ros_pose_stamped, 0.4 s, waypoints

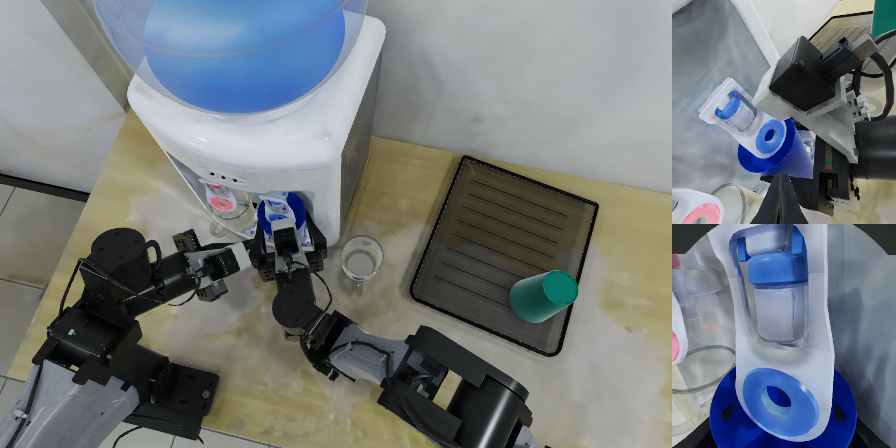R 294 158 111, 91 42 -5, 42 -91 -2, 75. L 225 191 173, 68 -63 -37, -73 -53 -44, 0. Camera 58 14 806, 34 8 -94, 22 -97 0
right_pose: {position: {x: 0.2936, y: 0.1581, z: 0.1115}, orientation: {x: -0.710, y: -0.150, z: -0.671, w: 0.153}}
right_gripper: {position: 0.0749}
left_pose: {position: {x: 0.2248, y: 0.1909, z: 0.1728}, orientation: {x: 0.675, y: -0.479, z: 0.556, w: 0.072}}
left_gripper: {position: 0.0000}

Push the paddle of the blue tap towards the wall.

right_pose: {position: {x: 0.2933, y: 0.1579, z: 0.1108}, orientation: {x: -0.710, y: -0.151, z: -0.671, w: 0.152}}
right_gripper: {position: 0.0535}
left_pose: {position: {x: 0.2301, y: 0.1964, z: 0.1666}, orientation: {x: 0.683, y: -0.464, z: 0.560, w: 0.057}}
